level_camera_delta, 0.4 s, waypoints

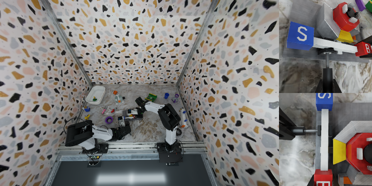R -35 851 398, -48 88 -9, -10 4 99, 22. L -103 868 331, 27 61 75, 86 -50 10, 14. Camera 898, 1 77 64, 100 -1 0

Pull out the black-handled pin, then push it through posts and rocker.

R498506500497499500478 L500500500500500500486
